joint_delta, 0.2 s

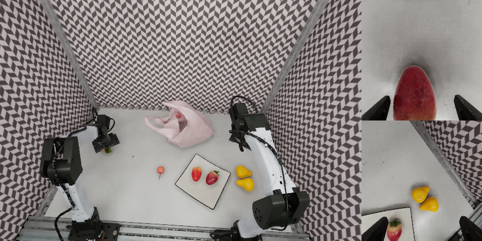R joints 10 90 98 -84 30 41, 316 -336 262, 29 -46 -84, -61 -77 21, 92. L joints 6 111 73 -36 -10 -27, 411 376 31, 26 19 -95, 56 -83 -1, 81. Camera -116 -48 881, 66 2 -75, 5 -100 2

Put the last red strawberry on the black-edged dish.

R500500500500500500501 L504503480519499491501
